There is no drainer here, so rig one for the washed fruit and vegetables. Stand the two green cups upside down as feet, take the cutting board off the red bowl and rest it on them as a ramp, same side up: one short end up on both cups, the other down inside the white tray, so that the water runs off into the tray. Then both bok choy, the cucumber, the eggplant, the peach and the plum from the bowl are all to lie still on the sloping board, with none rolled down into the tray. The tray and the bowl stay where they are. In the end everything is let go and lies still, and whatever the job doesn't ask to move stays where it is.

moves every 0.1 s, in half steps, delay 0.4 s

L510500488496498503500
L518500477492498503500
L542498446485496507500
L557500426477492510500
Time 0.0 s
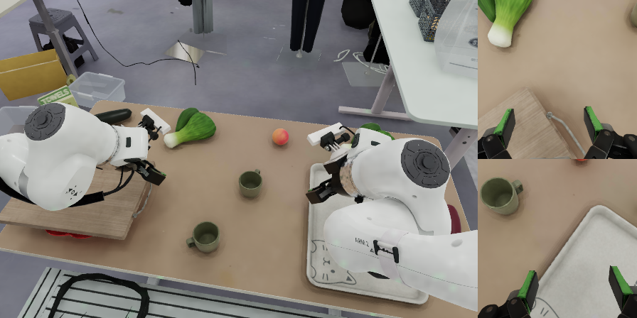C548 R553658368489584552586482548081e581552237 L445664387524587543572514432082e381551274

L579500400470490515500
L585498392466490518500
L589500390466490516500
L589502392466488514500
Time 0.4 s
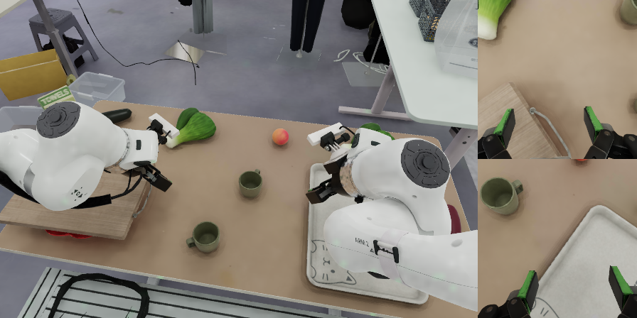C548 R553658368489584552586482548081e581552237 L451665379520591536574510433082e382551273

L573504413472490513500
L559502431478494512500
L533510464487496506500
L515522483494498501500
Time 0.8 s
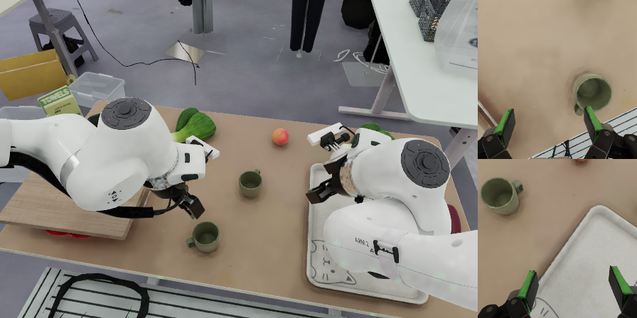C548 R553658368489584552586482548081e581552237 L469665355507599514578503437082e385551272

L502516498
L502504498
L502496500
hold
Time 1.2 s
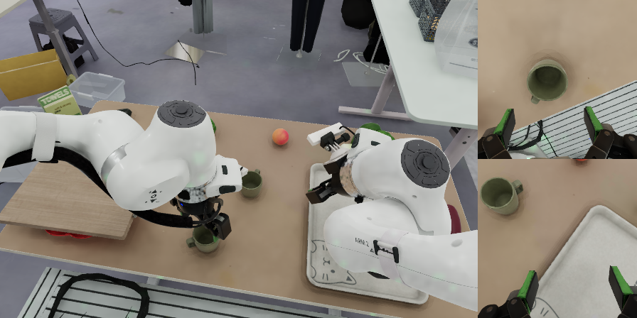C548 R553658368489584552586482548081e581552237 L479667343500600500580500440082e391552278

hold
hold
L503506506500498500500
L504514513500494500500
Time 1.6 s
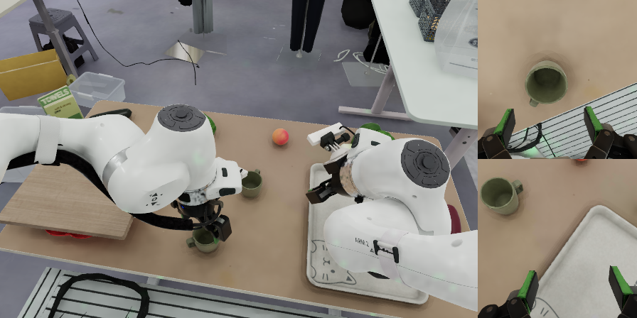C548 R553658368489584552586482548081e581552237 L479668343500600500580500440082e392552279

L508534523500492500500
L509548527500492502500
L507558517
L505556507
L500542502
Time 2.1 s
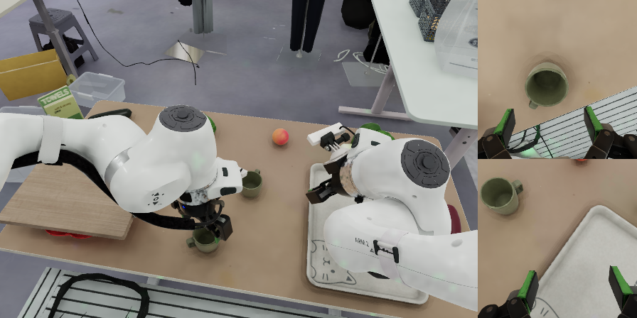C548 R553658368489584552586482548081e581552237 L480670344500600500582500443082e393552281

L500528502
L500510502502500500460
L500504502502500500460
L500502502502502500460
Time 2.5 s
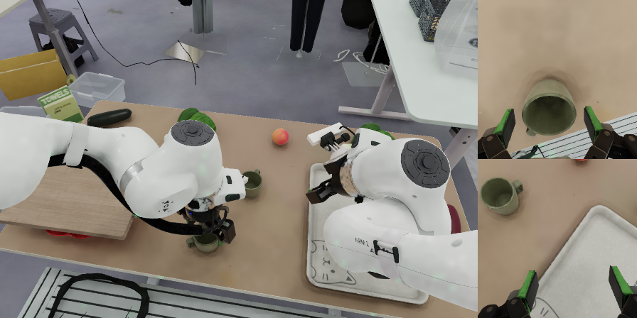C548 R553658368489584552586482548081e581552237 L480682347499600499584500445082e398554288

L500502502500502500460
L500502502500500500460
L500502502500500500460
L500488502500500500460
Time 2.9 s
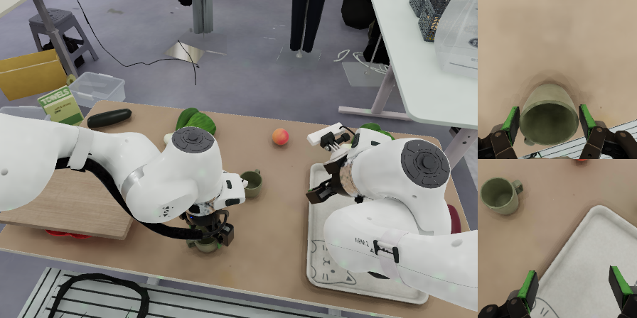C548 R553658368489584552586482548081e581552237 L481684347500600500584500445069e399554290

L500474502
L502432502499500496490
L502400502497498492490
R496496499501496506500 L512390508488494478490
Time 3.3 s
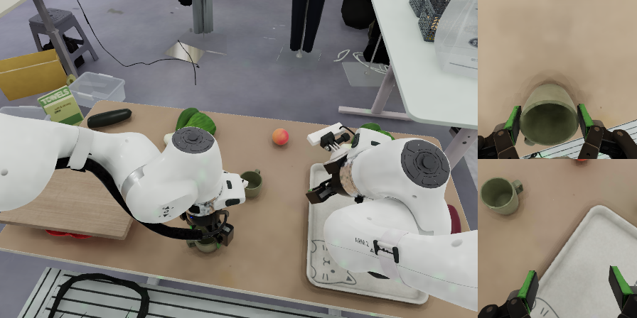C548 R553658368489584552586482548081e581552237 L481684347500600500583500445067e398554288

R491492495502492514500 L525402514482492465490
R480482491505484532500 L537434524475490447490
R473472484507476543500 L542450523471488438490
R460464480508466560500e693542514 L547460527472486430490
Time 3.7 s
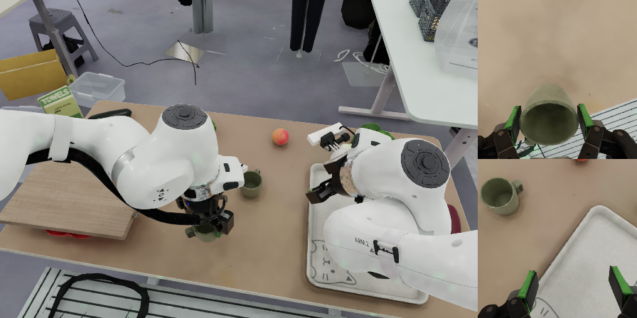C548 R553658368488584552586482548081e583552237 L482669348505600499584495446067e394553283

R453460475510458573500e744582528 L549460528472484432490
R438462472510452584500e775628545 L553460528472484432490
R428466469510446594500e779674565 L552458530472486430490
R413472476510446596500e749712592 L550456532472486430490
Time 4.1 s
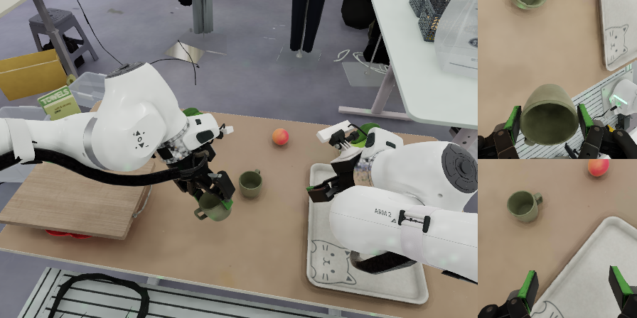C548 R549653367469578554583495556081e597554237 L489655353544588483578453459067e389552281

R409470487512448593500e697730609 L550456534472486430490
R415474500511458577500e622706611 L546460531475486437490
R433474513509470555500e557656596 L537464528479486445490
R459478511507482529500 L525470518486492464490
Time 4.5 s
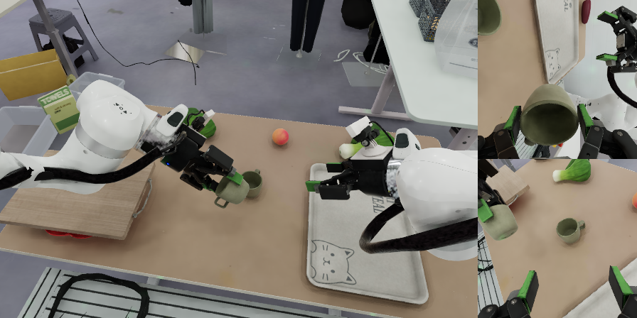C548 R541644363427552545562523575081e632572241 L500646359583551476548414483067e391553288

R474486504505488517500 L516480513492496477490
R492498501501496508500 L507488507496498490490
L502492502
L500494500
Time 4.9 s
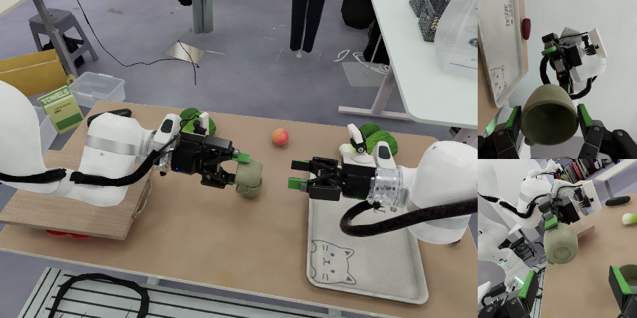C548 R524638363403505523523539589081e657609260 L508639365598508480508400503067e396556300

L500494500
L500494500
L500496500
hold
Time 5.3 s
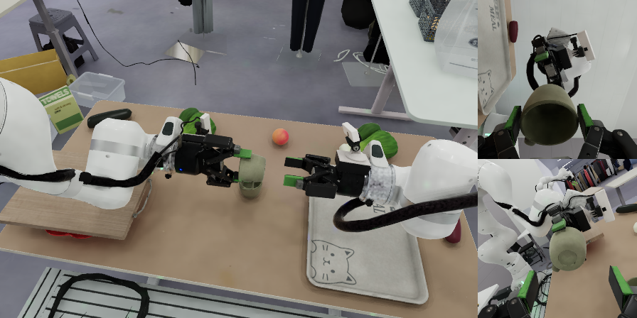C548 R522637364402500519518539590081e658614264 L509638366598500481502400506067e397557302

hold
hold
R490498500
R480498499
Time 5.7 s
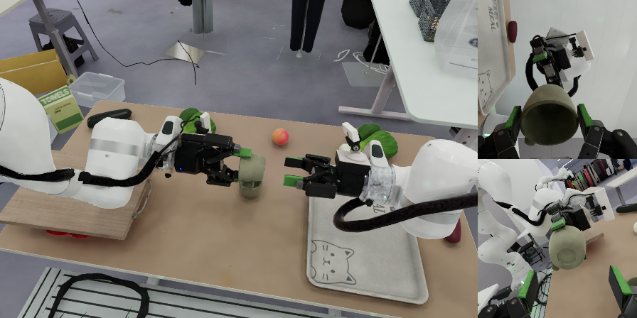C548 R522637364402500519518539590081e658614265 L509637366598500481501400505067e397557302

R456498503
R439498508
R433500513
R440500514
R461498511
R475498508
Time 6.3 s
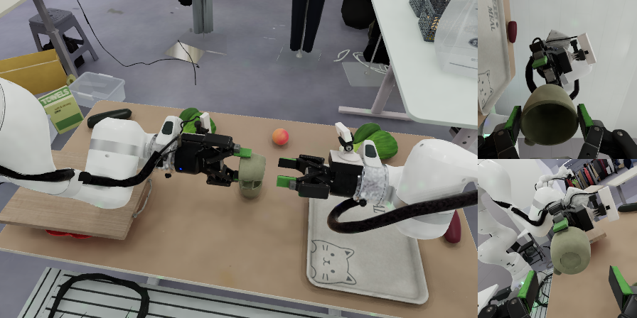C548 R517637363402500519518539590081e657615268 L509637366598500481501400506067e397557302

R491498506500500502460
R496498503500500502460
R498500502500500500460
R498500502500500500460
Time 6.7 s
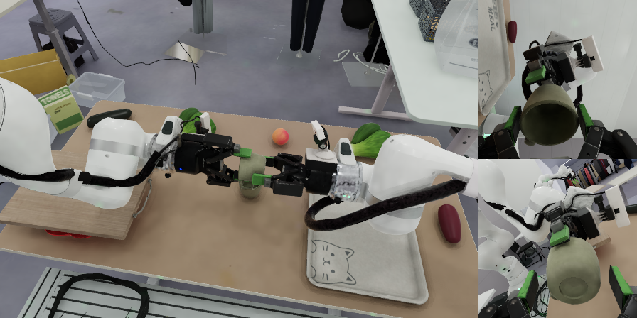C548 R506637365402501519518539590081e653619279 L509637366598500481501400506067e397557302

R498500502500500500460
R498500502500500500460
R498500502500500500460 L500500500500500500515
R498500502 L500500498500500500515
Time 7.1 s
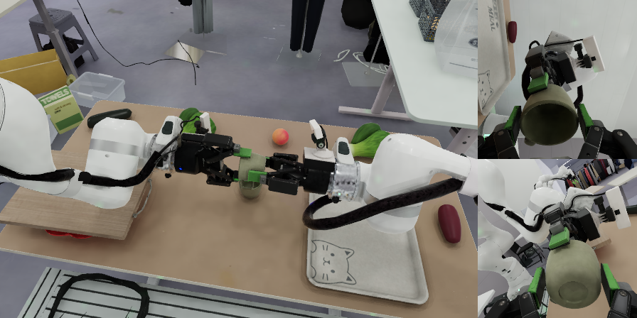C548 R505637365402500519518539590064e652619280 L509637366598500481501400505067e397557302

R498502500 L488500500500500500515
L476502504500500500510
R513502496 L445502511
R527500493 L423502515
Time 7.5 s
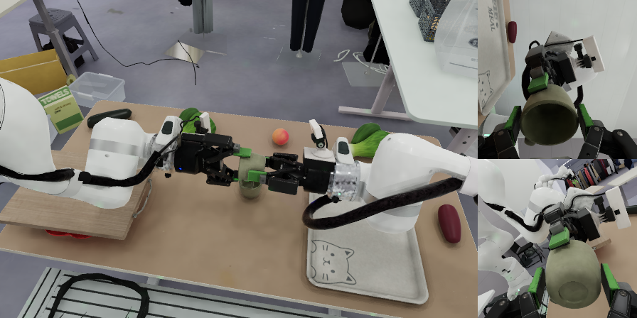C548 R505637366402500519518539590064e652619280 L509637366598500481501400505072e397557302

R538510484498500486490e505430455 L393500518
R537520478495500472490e491386447 L379500518
R514530473490498451490 L372500521
R493536473486498440490 L374502521
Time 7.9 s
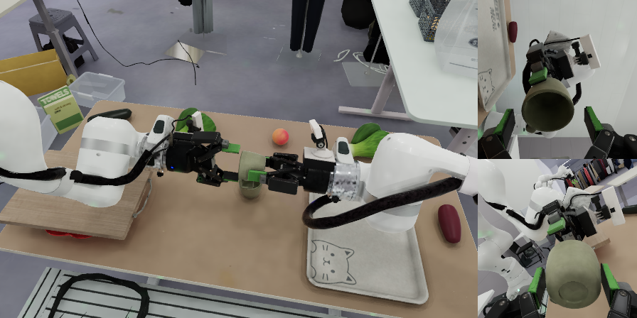C548 R506637366402500519518539590064e652616279 L502637368598500481501400506082e395557302

R485550472486500427490 L395502518
R491550473485500425490 L413502513
R500552474484500426490 L449502509
R502550473482500426490 L466502506
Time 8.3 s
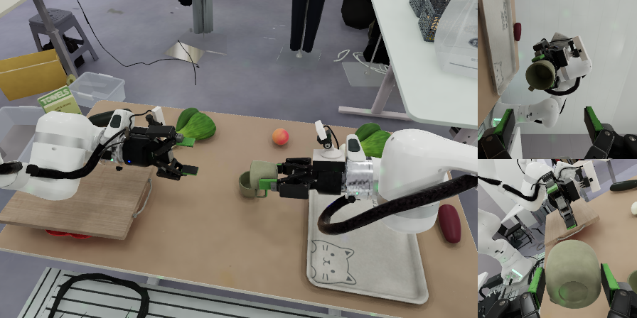C548 R511643362405526519528537588064e644593269 L477637373598500482501400505082e388555300

R500546474484502426490 L488504502
R500544474486502427490 L494504501
R502544477486502431490
R503546481487502433490
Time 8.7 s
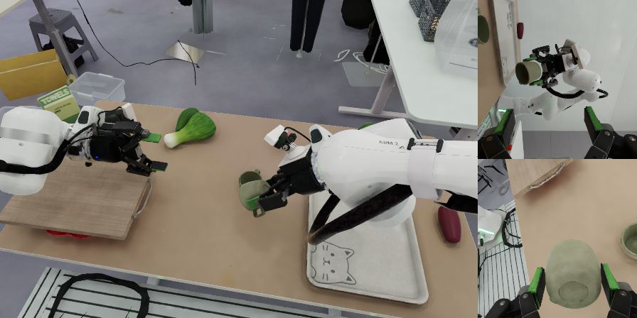C548 R508655356433573513545526586064e608559259 L461637375598500481501400506082e384555301

R501560492491502449490
R499574496494502466490
R506574499498502486490
R505560503
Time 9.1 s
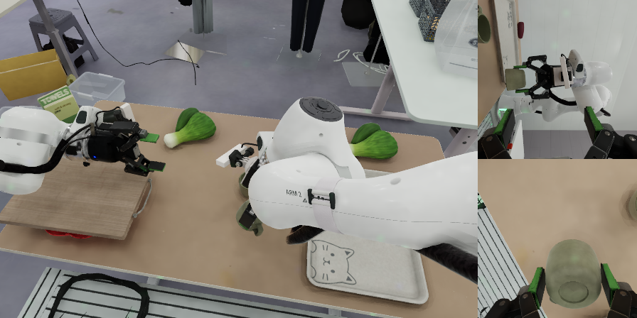C548 R507667349485599502554506584064e577554256 L460637375598500481501400506082e384555302

R503540504
R504534501
R502516502
R500500500
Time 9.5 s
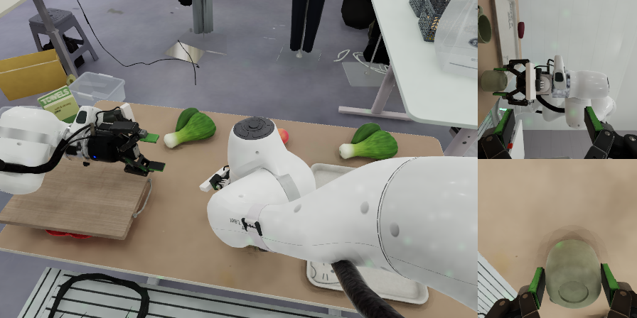C548 R507681348501600500555499583064e561557259 L460637375598500481501400506082e384555302

R500500500
hold
hold
R504498501
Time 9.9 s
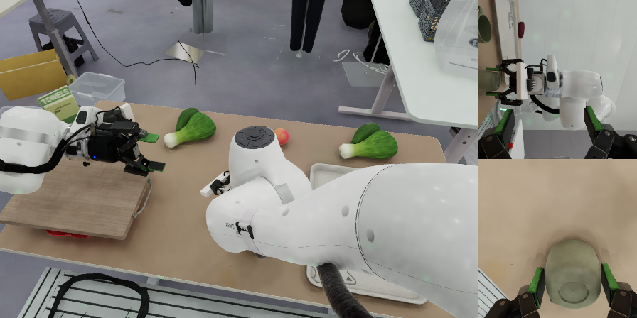C548 R507685348500600500555500583065e558558260 L460637375598500481501400506082e384555302

R504498501
hold
hold
hold
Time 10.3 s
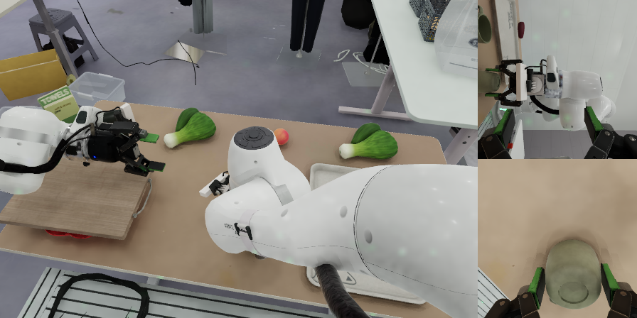C548 R506685348500600500555500583065e557558260 L460637375598500481501400506082e384555302

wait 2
R502500500500500500517
R502500500500500500517
R500486500500500500517
R500474500500500500510
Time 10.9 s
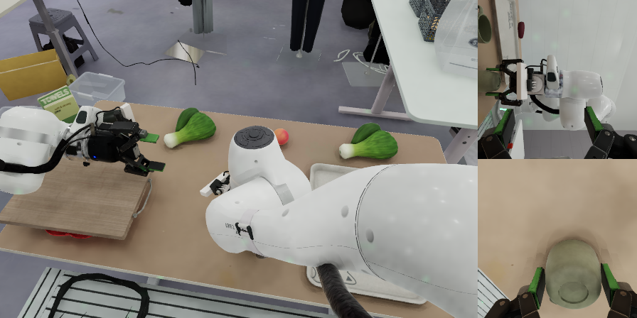C548 R507684348501600500556500583065e558558260 L460637375598500481501400506082e384555302

R500442500
R502420500
R501422518500514500500
R504440538500526500500
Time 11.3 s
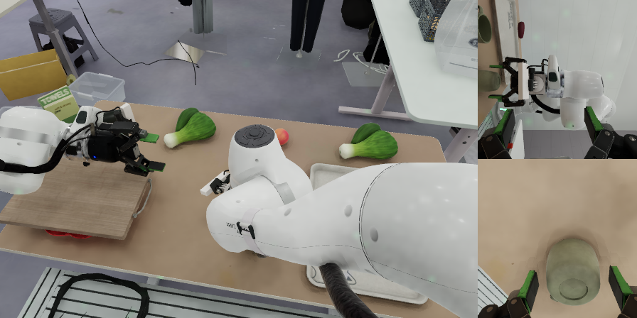C548 R507683348500600500556500583081e559558259 L460637375598500481501400506082e384555302

R504478570500542498500
R500498587498556498500
R503512605500564498500
R500510608500568500500
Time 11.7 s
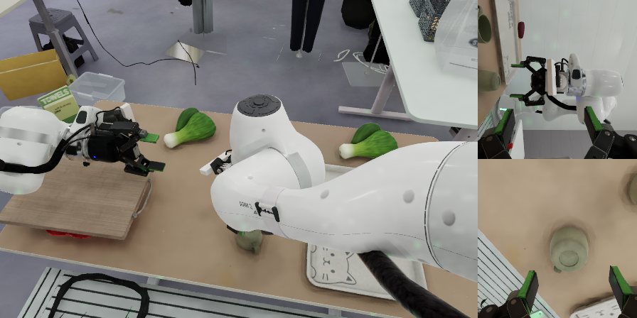C548 R507667351499600500562500579081e566556258 L460637375598500481501400506082e384555302

R500504595498558500500e443548558
R500504585498550500500e459548560
R497504555500534500500
R493504532500520500500
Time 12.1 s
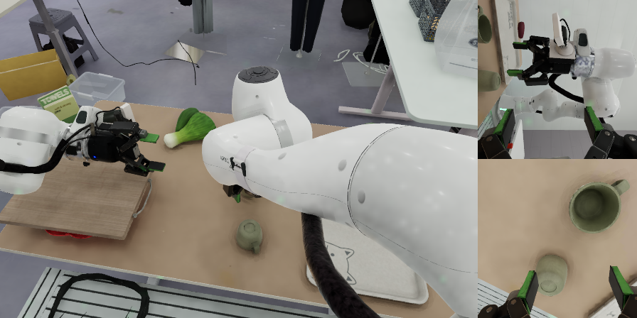C548 R509666370500600501590499544081e553562265 L460637375598500481501400506082e384555302

R493504509500510500500
R499502506
hold
R498504500
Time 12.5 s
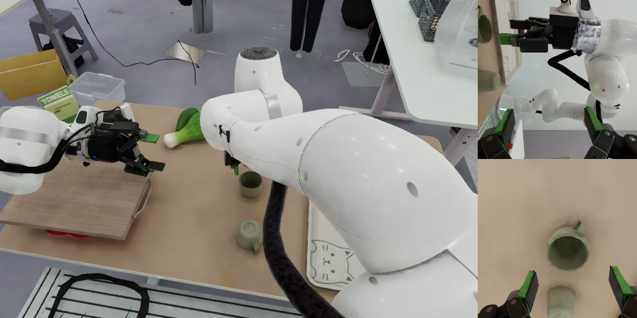C548 R509667385501600500599499513081e544570274 L460637375598500481501400506082e384555302

R498502500
R498504500
R498502500
hold
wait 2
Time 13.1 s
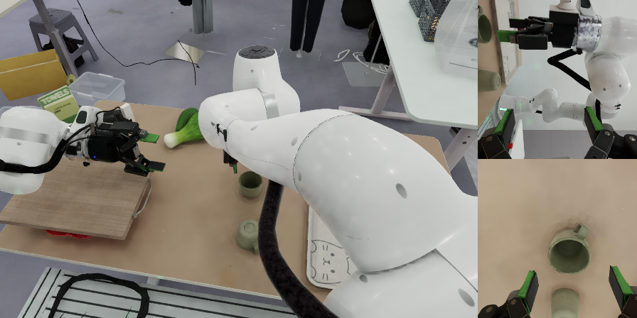C548 R509667386501600500600499510081e543571275 L460637375598500481501400506082e384555302

hold
R500516500
R498530500
R496554501
R496568501
R498558500
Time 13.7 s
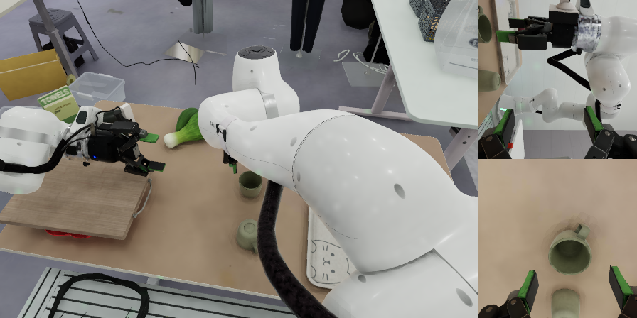C548 R509668386501600500599499510081e543571275 L460637375598500481501400506082e384555302

R500540502
R498512500498500502460
R500502500498500502460
R498498500500500500460
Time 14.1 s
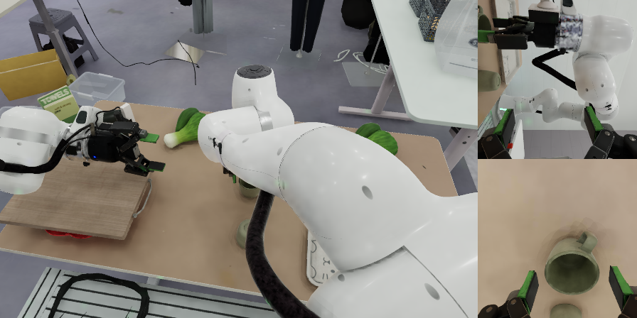C548 R509679386501600500599499510081e540574277 L460637375598500481501400506082e384555302

R498500498500500500460
R498500498500500500460
R500500500500500500460
R500488500
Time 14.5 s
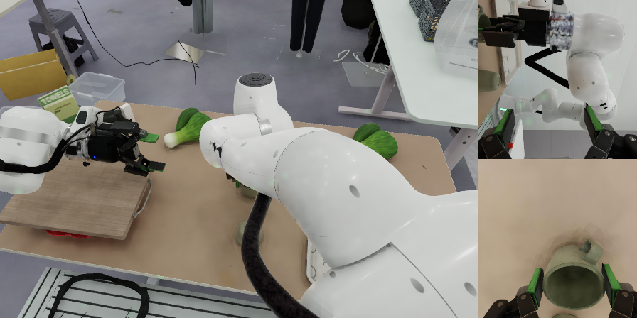C548 R509682386500600499599500510067e539576278 L460637375598500481501400506082e384555302

R500474500
R502438498502500502490
R501412496503498504490
R500400488511492514490
R501406484518488523490
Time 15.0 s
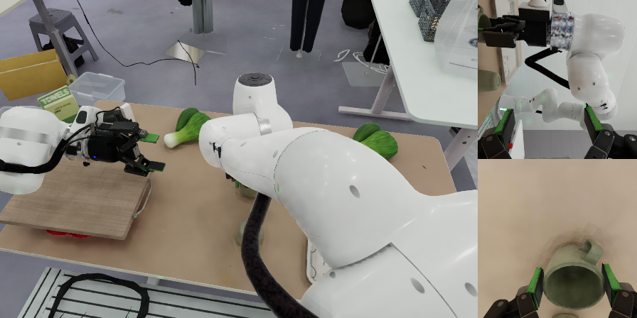C548 R508681386500600500599500510067e540575277 L460637375598500481501400506082e384555302

R504432475529480538490
R501450469534474547490e624436443
R501468467537474553490
R499474472535476549490
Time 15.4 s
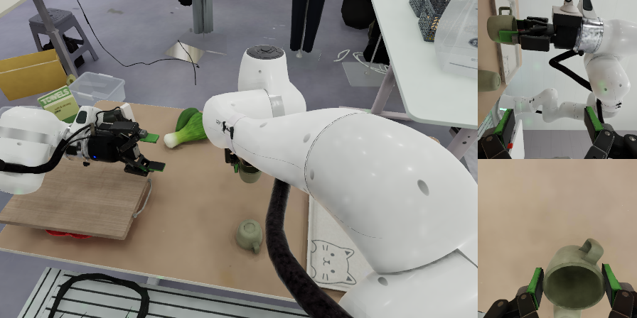C548 R508663386492600505599507514067e548567272 L460637375598500481501400506082e384555302

R499486484522484533490
R494486487521486527490 L512500498
R492484489518486523490 L512500498
R499480480522484533490 L518500499
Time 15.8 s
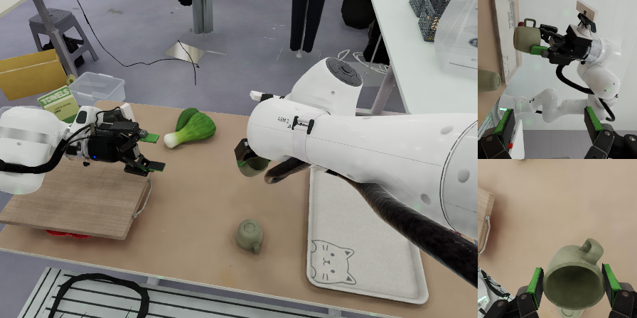C548 R508652380457587524587533536067e570556261 L460637375598500481501400506082e384555302

R502484486518486525490 L510500500
R499478484524484533490 L539500493
R498484486518488525490 L534500494
R499474482527484538490 L553500491
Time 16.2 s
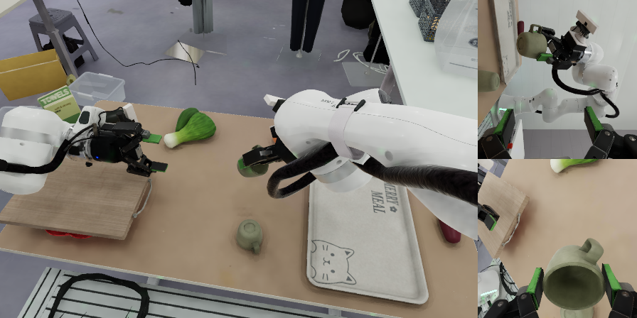C548 R508649377435570530572544553067e578554257 L462637375598500481501400505082e385555302

R498466474536476547490 L577498487
R501460469540472558490 L616498479
R510470474535476549490 L610500482
R497478480529480540490 L580498491
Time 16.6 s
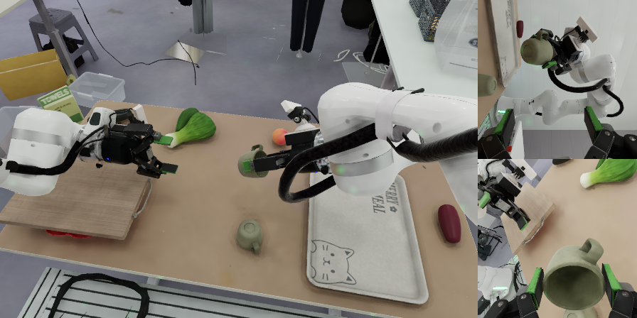C548 R507645374421552532558548565067e583553256 L468637374598500480501400505082e386555301

R492486487520486525490 L546500496
R499490494513492516490 L534500496
R502490500505496507490 L512500500
R502494500
